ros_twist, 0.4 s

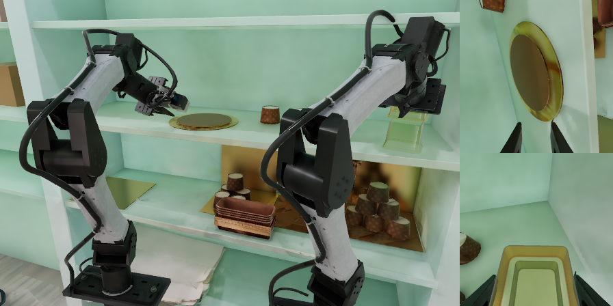R 282 -387 409, 85 -31 -42, -35 -94 0, 76. L 298 199 367, 75 -35 -56, -51 24 -83, 27. Camera -522 -154 553, 92 21 -34, 23 -97 0

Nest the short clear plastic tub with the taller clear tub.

right_twist: {linear: {x: 0.001, y: 0.001, z: -0.001}, angular: {x: 0.00, y: 0.00, z: 0.00}}
right_gripper: {position: 0.074}
left_twist: {linear: {x: 0.000, y: 0.000, z: 0.000}, angular: {x: 0.00, y: 0.00, z: 0.00}}
left_gripper: {position: 0.027}
